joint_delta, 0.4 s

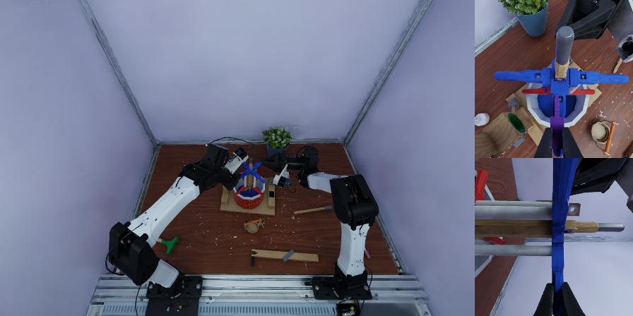R joints 13 120 71 57 -73 -83, 430 -41 219, 7 100 1, 0 -1 100, 11. L joints -30 88 80 -40 12 14, 344 70 239, 47 -51 -73, -74 -67 -1, 13. Camera -104 50 895, 64 3 -77, 1 -100 -3

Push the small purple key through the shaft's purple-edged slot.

R499500500502499501489 L495509498524506501487
